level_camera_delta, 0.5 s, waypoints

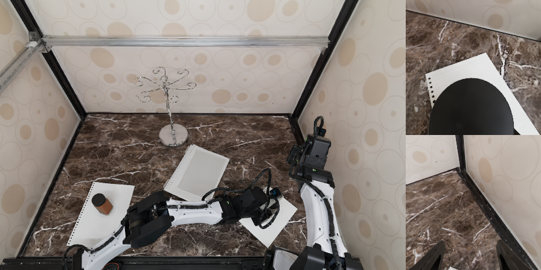R 378 664 462, 38 60 71, 88 0 -48, 65. L 260 825 330, 76 59 27, 35 -1 -94, 42. Camera 886, 1 77 64, 100 -1 0

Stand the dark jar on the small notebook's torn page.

R500500500500500500501 L511497497503504493490
